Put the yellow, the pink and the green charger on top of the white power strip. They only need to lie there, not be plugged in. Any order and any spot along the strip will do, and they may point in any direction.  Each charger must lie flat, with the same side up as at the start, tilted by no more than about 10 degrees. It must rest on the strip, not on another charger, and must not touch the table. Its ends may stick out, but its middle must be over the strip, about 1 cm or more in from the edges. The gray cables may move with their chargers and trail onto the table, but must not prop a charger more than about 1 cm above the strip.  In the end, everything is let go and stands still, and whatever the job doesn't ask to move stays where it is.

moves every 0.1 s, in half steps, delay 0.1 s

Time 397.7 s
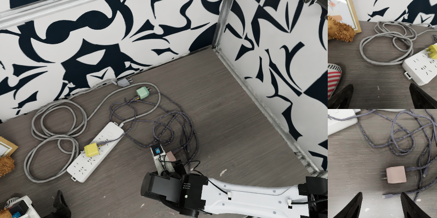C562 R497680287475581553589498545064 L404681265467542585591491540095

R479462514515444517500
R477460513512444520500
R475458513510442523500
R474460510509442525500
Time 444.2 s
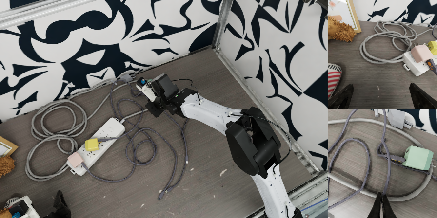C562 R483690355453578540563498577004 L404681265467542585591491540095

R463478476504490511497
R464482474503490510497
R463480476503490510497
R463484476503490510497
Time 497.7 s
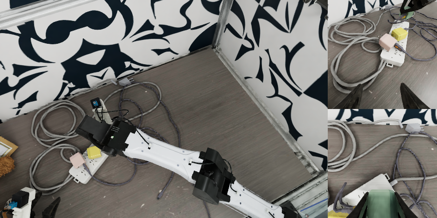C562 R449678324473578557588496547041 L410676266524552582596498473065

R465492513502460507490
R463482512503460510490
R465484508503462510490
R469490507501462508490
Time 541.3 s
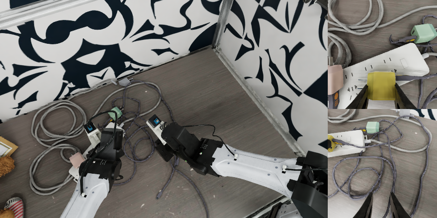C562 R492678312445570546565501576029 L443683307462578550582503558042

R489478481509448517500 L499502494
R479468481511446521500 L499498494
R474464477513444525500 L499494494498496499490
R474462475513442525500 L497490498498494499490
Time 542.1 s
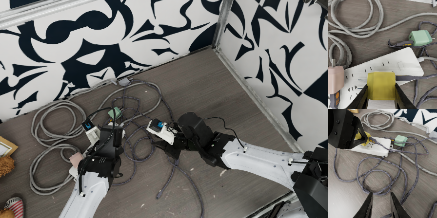C562 R489674309421557521528503596029 L443680308462578550580501560042

R487492477507460513500 L492510497494494501490
R491498483503472510500 L492510494496496502490
R493496487502482507500 L492508491496496502490
R493492492502488507500 L493508489496496502490
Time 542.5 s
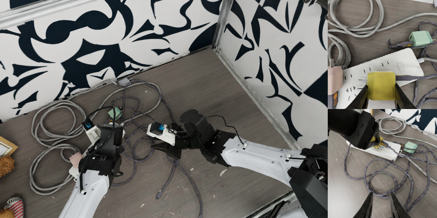C562 R488674307417554512516502599029 L443681309462578550580500561042

R494494498503492505500 L493508489496496502490
R496494499502492504500 L493508489496498502490
R496496499502494504500 L493508489495498503490
R496496499502494504500 L493508489495498503490
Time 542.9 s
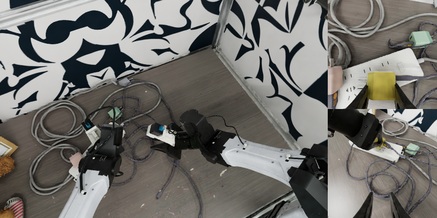C562 R488673306416553511514502599029 L443681309462578550579500561042

R497496500502494504500 L493508489495498503490
R497496500502494504500 L493508489495498503490
R497496500499494504500 L493508489495498503490
R497496500499496504500 L495508491
R497496500 L495508493
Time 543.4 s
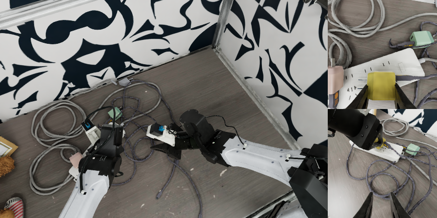C562 R488673306416553510513502599029 L443681308461578549579501561042

R497498500 L497506495
R497498500 L498506496
R497498500 L498504496
L498504496
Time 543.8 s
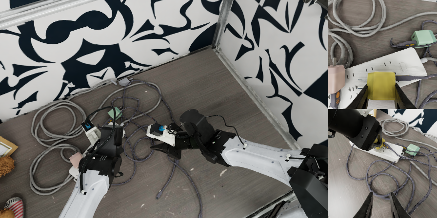C562 R488673306416553510513502599029 L443681308460578548579502562042

L498504496
L498504496
L498504496
L500504497
L500504497
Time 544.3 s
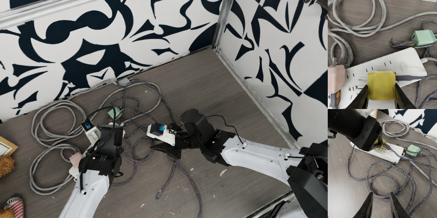C562 R487673306415552509512502599029 L443681308460578548579502562042

L500504497
L498504499
L498504499
L498504499
L498510499
L497516500498498499490
L497516500
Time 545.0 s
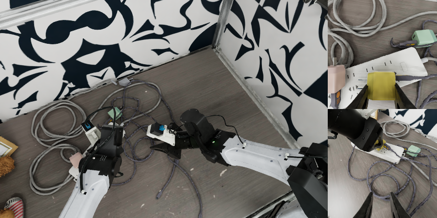C562 R487673306415552509511502599029 L443682308460578548579502562042

L497520500501496498490
L496518502
L496516502
L496520502501496498490
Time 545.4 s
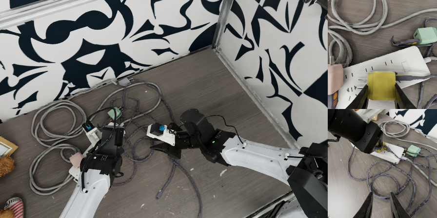C562 R487673306415552509511502599029 L443683308460578547578502562042

L494524501
L494522501
L494528501500496497490
L494534498
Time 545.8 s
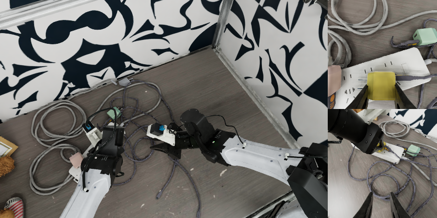C562 R487673306415552509511502599029 L442684309459578548577501564042

L494534498
L494540495497496498490
L500500500500500500490
L500500500
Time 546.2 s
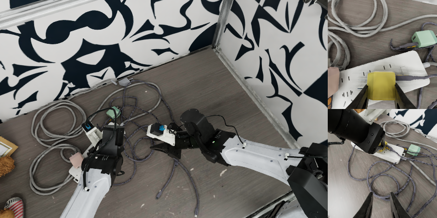C562 R487673306415552509511502599029 L442684310459576549576499565042

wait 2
L501498496
L502494491
L503494487494506501490
L505494481490512500490
L506494479490512500490
L506498479490512500490
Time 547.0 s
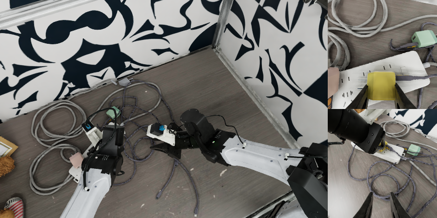C562 R487673306415552509511502599029 L442684310458576549577500564042

L505502481491510498490
L506502482492508497490
L506502482494506495490
L506502482494506495490
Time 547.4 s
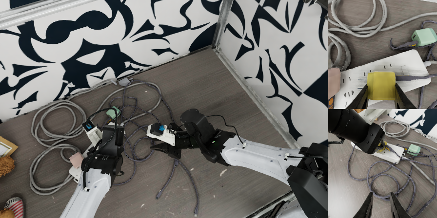C562 R487673306415552509511502599029 L442684309458577549578502563042

L506502482494506495490
L506502482494506495490
L506502482494506495490
L505502484494506495490
L505502487495506496490
L505502491497506498490
L503502492
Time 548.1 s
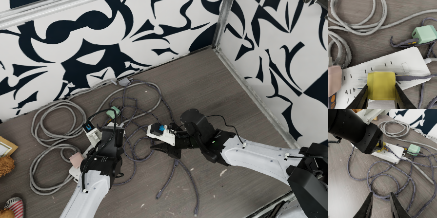C562 R487673306415552509511502599029 L442684308460578549579502562042

L504502495
L502502497
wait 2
L502502497
hold
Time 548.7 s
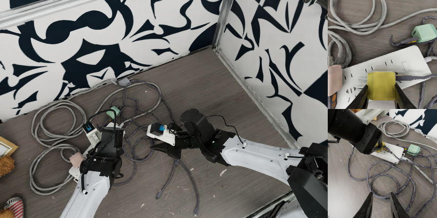C562 R487673306415552509511502599029 L442684307461578549579502561042

hold
hold
hold
hold
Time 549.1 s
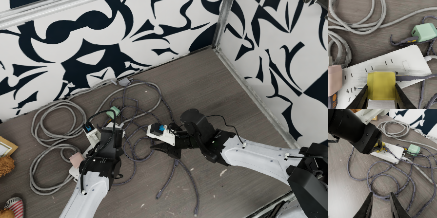C562 R487673306415552509511502599029 L442684307461578549580502560042

L503500500498500499519
L503500500498500499519
L501500498498500499517
L499496504
L498494506
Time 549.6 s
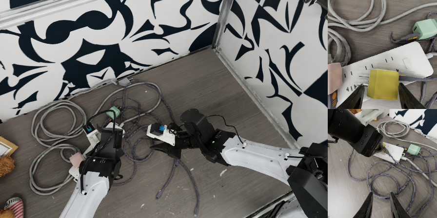C562 R487673306415552509511502599029 L443685306462580547580502560059

L497492508
L497492508
L497492508
L497492508
L497492508505498504500
L497492508505498504500
L497492508
L497492508
L498492509
L497492508505498504500
L498492509
L498492509
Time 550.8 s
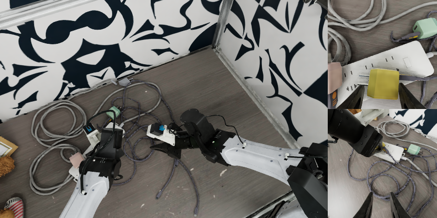C562 R487673306415552509511502599029 L443685306462580547580503560059

L498492509
L498492509
L498492509
L498492509
L498492509
L498492509
L499494507
L501496506
L501496506
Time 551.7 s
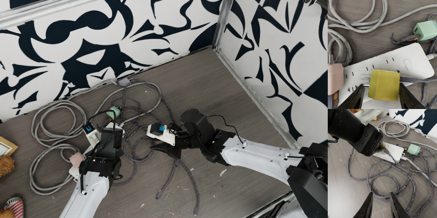C562 R487673306415552509511502599029 L442684306461579548580503560059

L502498504
L502498504
L502498504
L500498503501500498460
L502498504501500498460
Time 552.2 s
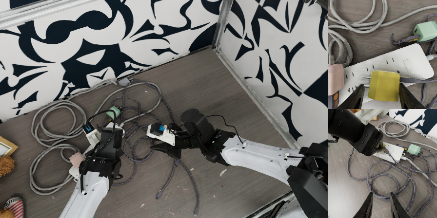C562 R487673306415552509511502599029 L442684307461579548580503561052

L502498504501500498460
L502498504501500498460
L502498504501500498460
L502498504
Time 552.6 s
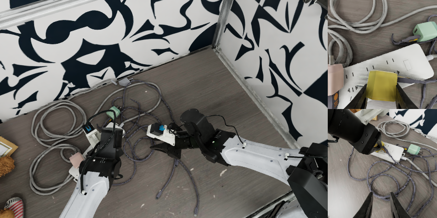C562 R487673306415552509511502599029 L442684307461579548580503561045

L503498502
L503498502
L503498502
L502492504
L502486504
L502476504
L503470502
L503474500501492498490
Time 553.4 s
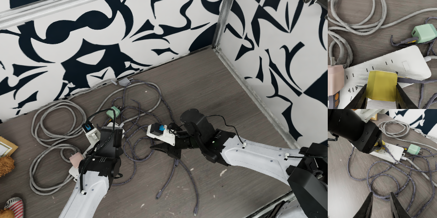C562 R487673306415552509511502599029 L442683307461578548579503561045

L502478497501484498490
L501486496502474497490
L499496494502466497490
L497510490500462497490
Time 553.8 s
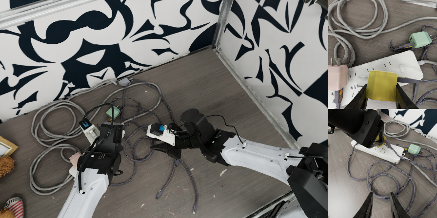C562 R487673306415552509511502599029 L443677309459578548575499567045

L494524488497458498490
L491530483494476501490
L489532481495496503490
L489528481493504505490
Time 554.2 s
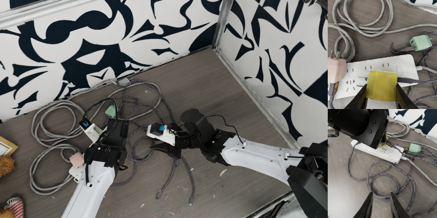C562 R487673306415552509511502599029 L444679309455579543567497574045

L492526484493506505490
L494510495498504506490
L494512498498504506490
L494512495
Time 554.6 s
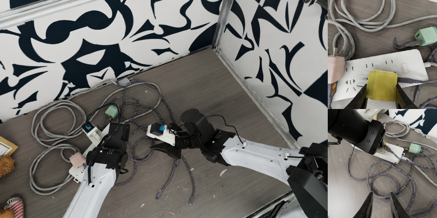C562 R487673306415552509511502599029 L444682308455579542569501572045

L493512492
L493512492
L492512491
L492510491
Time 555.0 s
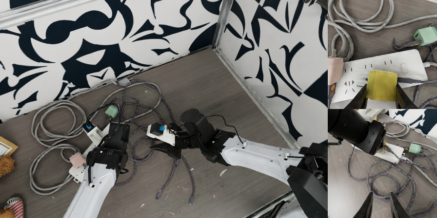C562 R487673306415552509511502599029 L444683308455579543570501572045

L493512489
L493512489
L493510489
L493510489
L493510489
L493510489
L493510489
L493510489
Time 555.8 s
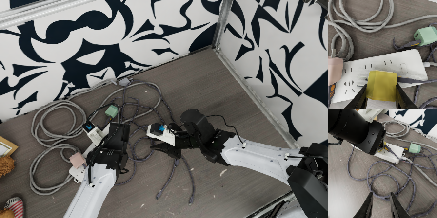C562 R487673306415552509511502599029 L444683308455579543570501571045

L493508492
L494502495
L494500498
L497500498
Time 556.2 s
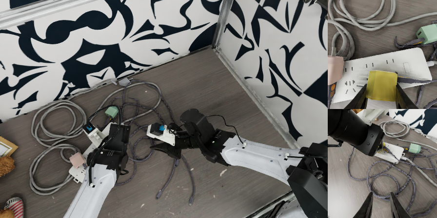C562 R487673306415552509511502599029 L444684307454579542570502572045

L497500498
L497500498
L497500498
L497500498
L497500498
L497500498
L497500498
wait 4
L498490499500498500490
L498480499500496500490
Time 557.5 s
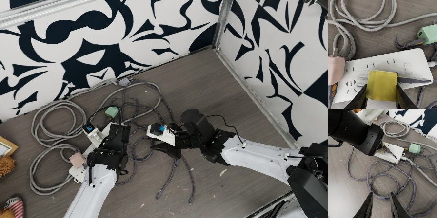C562 R487673306415552509511502599029 L443684307454578542570503572045

L497480500500486500490
L498478506501476498490
L501486508504474498490
L499508502501474498490
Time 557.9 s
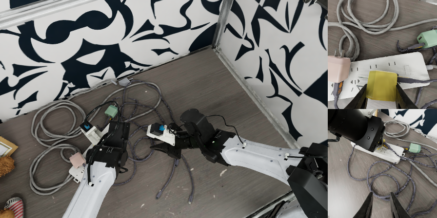C562 R487673306415552509511502599029 L442680308451578540566502575045

L500528490496484499490
L501530493496492499490
L501524498498498499490
L500522500
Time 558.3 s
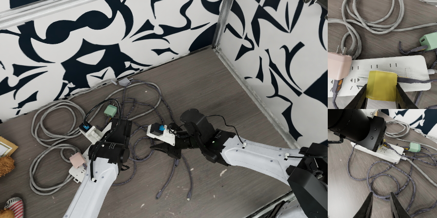C562 R487673306415552509511502599029 L442681307449578536561503579045

L503522500
L503516502
L505512504
L505512504
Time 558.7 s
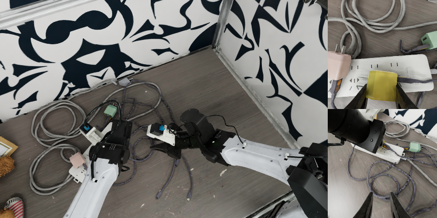C562 R487673306415552509511502599029 L442682307449578536561503579045

L505512504
L504512501
L503512502
L503512502
L503512502
L503512502
L503512502
L503512502
L504512501
L503512502
L502510501
L502510501
L502510501
L502510501
L502510501
L503510502
L503510502
L502510501
L502506501
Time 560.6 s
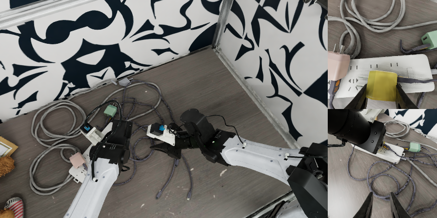C562 R487673306415552509511502599029 L442683307449578536561503579044

L502506501
L502506501
L502506501500500500518
L503506502500500500518
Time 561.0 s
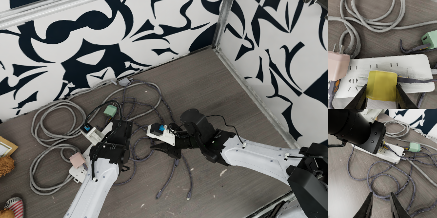C562 R487673306415552509511502599029 L442683307449578536561503579045

L503506502500500500517
L503508500
L503508500
L502510497
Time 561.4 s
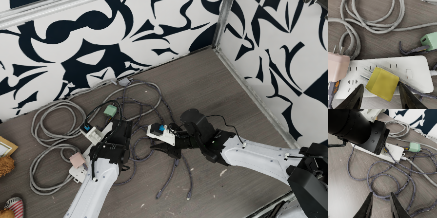C562 R487673306415552509511502599029 L442683308449578537561502580061

L502510497
L502510497
L502510497
L502510497
L502510497
L502510497
L502510497
L502510497
L502510497
L502510497
L502510497
L502506497
L502504497
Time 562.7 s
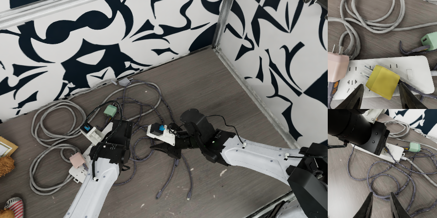C562 R487673306415552509511502599029 L442683308449578537560502580061

L502504497
L502504497
L502504497
L502504497
L502504497
L501504498
L501504498
L502504497
L502502497
L501502498
L501500498497510500500
L501498498496518502500
L500494500495530503500
L503478505498540503500
